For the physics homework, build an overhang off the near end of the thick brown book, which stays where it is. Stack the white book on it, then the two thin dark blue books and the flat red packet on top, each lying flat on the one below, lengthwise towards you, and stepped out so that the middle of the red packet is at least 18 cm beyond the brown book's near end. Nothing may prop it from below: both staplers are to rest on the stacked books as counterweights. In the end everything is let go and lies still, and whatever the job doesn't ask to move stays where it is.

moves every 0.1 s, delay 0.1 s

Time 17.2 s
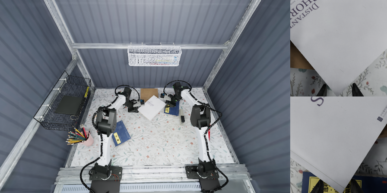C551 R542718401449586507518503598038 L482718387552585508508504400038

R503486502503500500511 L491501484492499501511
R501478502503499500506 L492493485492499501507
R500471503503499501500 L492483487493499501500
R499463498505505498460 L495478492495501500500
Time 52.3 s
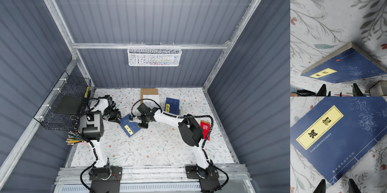C551 R485719354456590507509496600029 L448717362543590490513505599032

R492465503504500507500 L506489502
R492469503504500506500 L506493501
R492470503504500506500 L506494502
R492470504505500506500 L506494503
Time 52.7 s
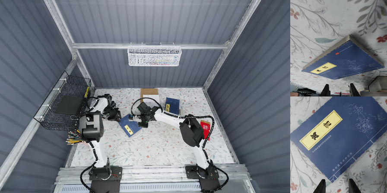C551 R485716354456589507509496600029 L448715362543590490513505599028

R491469504505500507500 L506494503
R491471504505500506500 L505495503
R492478504504500505500 L504496503
R495490502502500503500 L502498502
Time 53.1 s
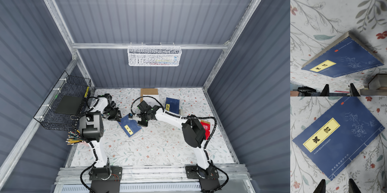C551 R483710354452587510509494599029 L449714363545589490513504599028

hold
R501506500
R501506500
R501506500
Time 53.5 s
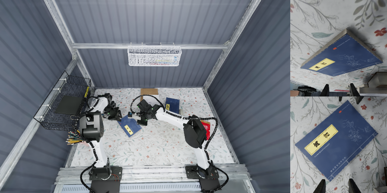C551 R482707355450586511509492599029 L450713363545589491514503599028

R501506500
R501506500
R502506499
R502506499
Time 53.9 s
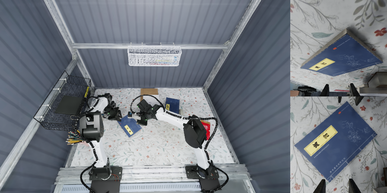C551 R482707355450586512509492599029 L450713363545589491514503599028

R502506499
R501504500
R501503500
R500503501
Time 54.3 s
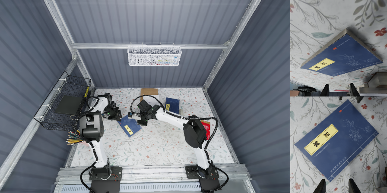C551 R483708355450586511509492599029 L450713363545589491514503599028

R500502501
R500502501
R500502500
R500502500
R503502500 L500502502501503503540
R507501501 L499503504502507505540
R512501500 L498505509504513508528
R516499499 L497509512505517511508
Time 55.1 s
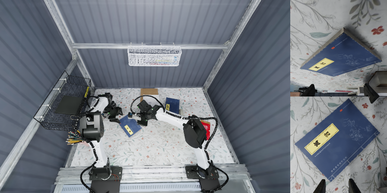C551 R483709354451586510509493599029 L450713364544590491517501599069

R519494501 L496516514505520513500
R519485503503499502500 L494522513504521515500
R517477503504498503500 L493524513504522516500
R516474503505498504500 L491523515504522516500
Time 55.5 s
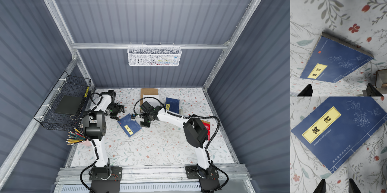C551 R489713354454588508510497599029 L451713369533594492535495593074

R517477501504498504500 L491521518505522516500
R518481500504498503500 L490521519506522516500
R517483500503498502500 L490521517506521516500
R515483501504498502500 L491520517506520515500
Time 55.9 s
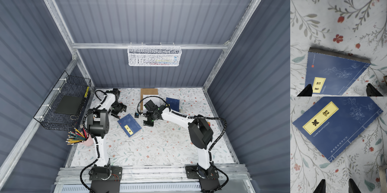C551 R495711354453588509510496599029 L451716374520598493555495583074

R512483501504498503500 L491518516505517513500
R511484500503498503500 L492517516505514512500
R510484500503498503500 L492516515504513511500
R509484500503498502500 L492516515504512510500
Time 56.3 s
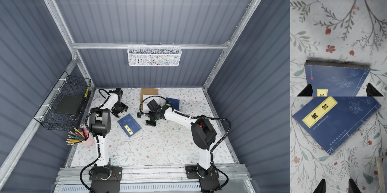C551 R499710354452587509510496599029 L450718377509599496568497573074

R508484499503498502500 L493515513504509509500
R507484499503498502500 L494514511503509508500
R508485498503498502500 L494514510503509508500
R507486498503498502500 L495514508502507507500
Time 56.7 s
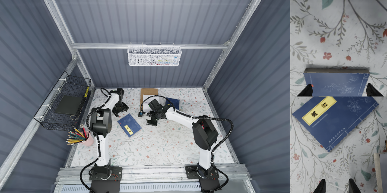C551 R500709355452587509510495599029 L449719379504600499575498566074

R505487499503498502500 L495514507502504506500
R503486499503498502500 L495514505501502505500
R502486499503498502500 L495514504500501505500
R502486499503499502500 L495514502499501505500
